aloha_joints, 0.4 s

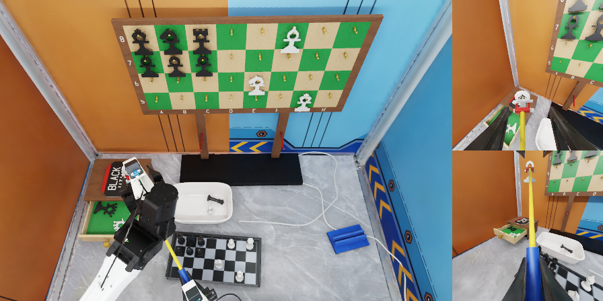R joints 79 97 46 51 48 0, 199 106 227, 85 53 -1, 53 -85 3, 18. L joints -33 88 101 -36 -62 -20, 402 224 437, 84 51 -18, 52 -85 -1, 62. Camera 4 -18 1129, 57 1 -82, 1 -100 -1
[-0.576, 1.531, 1.761, -0.621, -1.082, -0.356, 0.66, 1.377, 1.696, 0.797, 0.896, 0.833, -0.008, 0.19]

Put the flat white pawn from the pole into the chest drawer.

[-0.581, 1.535, 1.750, -0.620, -1.105, -0.360, 0.66, 1.377, 1.697, 0.793, 0.887, 0.836, -0.008, 0.00]
